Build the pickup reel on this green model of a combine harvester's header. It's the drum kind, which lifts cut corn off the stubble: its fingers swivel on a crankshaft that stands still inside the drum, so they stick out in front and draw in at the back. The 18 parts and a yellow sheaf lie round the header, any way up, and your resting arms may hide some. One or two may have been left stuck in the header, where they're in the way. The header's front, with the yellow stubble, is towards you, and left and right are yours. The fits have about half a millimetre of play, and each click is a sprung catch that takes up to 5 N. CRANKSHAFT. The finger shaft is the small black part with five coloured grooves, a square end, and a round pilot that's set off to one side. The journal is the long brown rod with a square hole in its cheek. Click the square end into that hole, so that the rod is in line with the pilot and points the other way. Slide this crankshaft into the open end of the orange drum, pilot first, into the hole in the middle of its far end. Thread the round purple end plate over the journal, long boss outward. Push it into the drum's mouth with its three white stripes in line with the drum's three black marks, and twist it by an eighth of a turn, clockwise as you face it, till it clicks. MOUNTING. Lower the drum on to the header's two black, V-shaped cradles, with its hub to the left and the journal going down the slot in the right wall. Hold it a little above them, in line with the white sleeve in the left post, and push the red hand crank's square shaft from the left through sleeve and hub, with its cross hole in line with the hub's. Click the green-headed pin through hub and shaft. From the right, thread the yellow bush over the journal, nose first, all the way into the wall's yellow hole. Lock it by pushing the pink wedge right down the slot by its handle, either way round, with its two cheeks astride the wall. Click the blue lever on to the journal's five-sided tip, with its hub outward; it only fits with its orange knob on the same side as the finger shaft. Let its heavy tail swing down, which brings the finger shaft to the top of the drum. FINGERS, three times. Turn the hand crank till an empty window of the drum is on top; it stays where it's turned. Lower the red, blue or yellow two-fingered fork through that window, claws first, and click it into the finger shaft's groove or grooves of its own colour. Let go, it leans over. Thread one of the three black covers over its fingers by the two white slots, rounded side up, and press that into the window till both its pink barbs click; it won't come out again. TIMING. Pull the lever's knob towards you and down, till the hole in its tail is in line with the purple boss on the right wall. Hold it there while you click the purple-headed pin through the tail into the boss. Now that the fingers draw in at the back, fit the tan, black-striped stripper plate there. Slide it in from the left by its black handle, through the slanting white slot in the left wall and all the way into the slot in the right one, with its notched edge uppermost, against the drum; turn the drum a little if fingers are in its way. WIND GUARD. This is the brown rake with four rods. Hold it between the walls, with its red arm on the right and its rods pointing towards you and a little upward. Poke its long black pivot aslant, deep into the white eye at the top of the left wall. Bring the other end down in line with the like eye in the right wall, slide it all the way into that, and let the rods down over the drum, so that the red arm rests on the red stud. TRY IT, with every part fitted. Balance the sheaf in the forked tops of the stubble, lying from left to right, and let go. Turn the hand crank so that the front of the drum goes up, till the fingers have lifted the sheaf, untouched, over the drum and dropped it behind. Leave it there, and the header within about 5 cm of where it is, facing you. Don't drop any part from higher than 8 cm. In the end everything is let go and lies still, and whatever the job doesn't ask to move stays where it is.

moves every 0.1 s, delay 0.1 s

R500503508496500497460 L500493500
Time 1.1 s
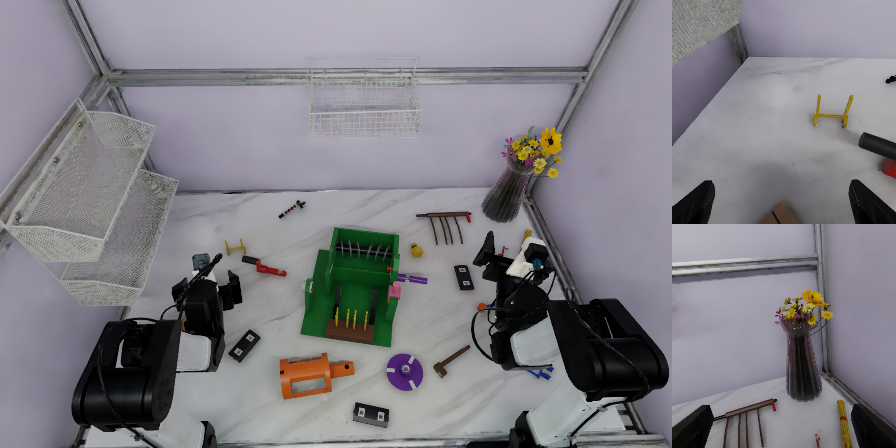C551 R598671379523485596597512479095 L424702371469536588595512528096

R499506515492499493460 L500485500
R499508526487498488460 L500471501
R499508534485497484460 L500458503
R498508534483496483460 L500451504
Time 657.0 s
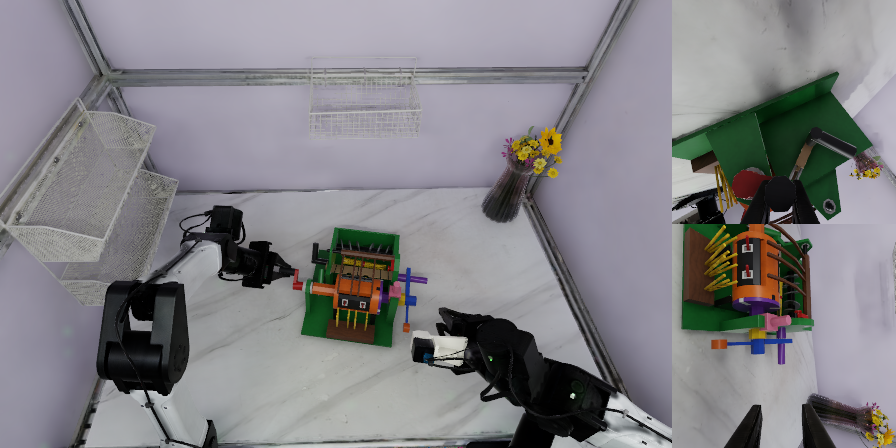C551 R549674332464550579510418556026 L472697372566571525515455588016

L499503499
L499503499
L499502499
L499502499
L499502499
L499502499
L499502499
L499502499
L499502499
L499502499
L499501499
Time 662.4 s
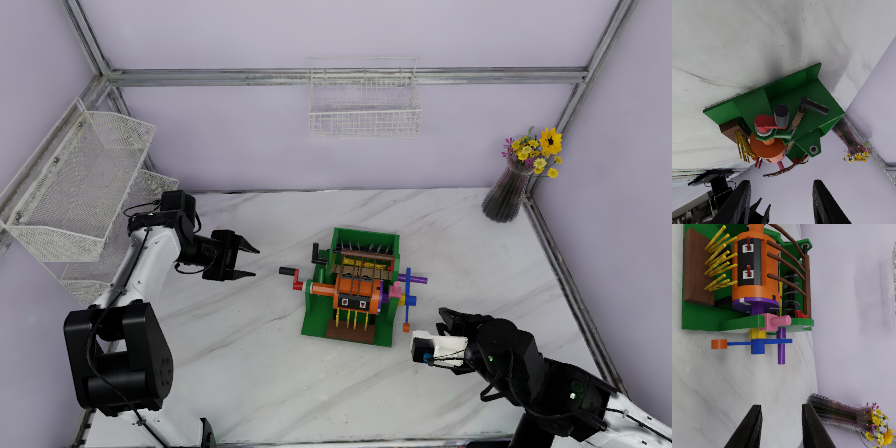C551 R549674332464550579510418556026 L456679365566571525516455588044

hold
L500502500
L500502500
hold
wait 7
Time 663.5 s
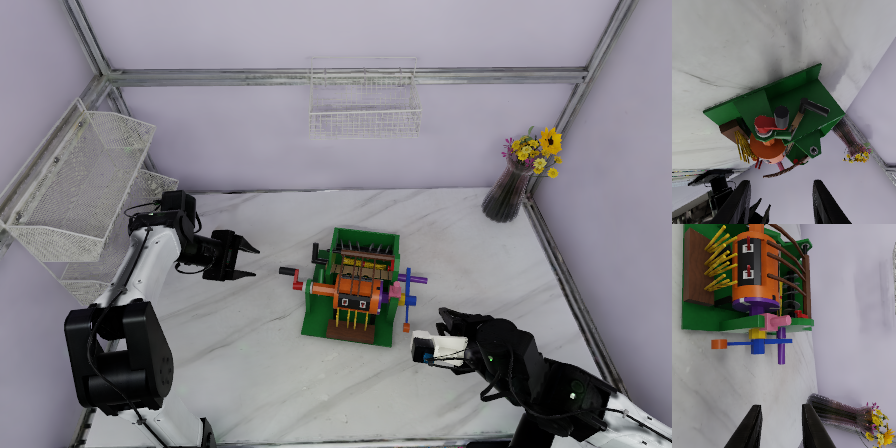C551 R549674332464550579510418556026 L456679366566571525516455588044

done
